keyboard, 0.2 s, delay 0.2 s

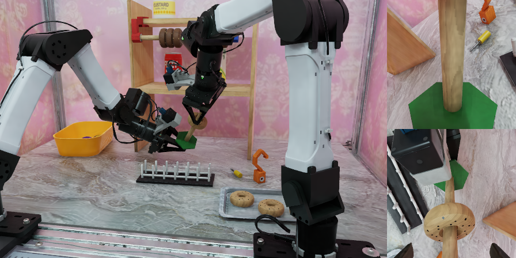R 23 174 852, -8 87 48, 44 -40 80, 73. L -33 292 936, 92 40 3, -20 51 -84, 20. Camera 358, 0 25 97, 100 0 0

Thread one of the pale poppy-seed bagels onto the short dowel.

R> d1 r1 s2 L> d1 s2 x12
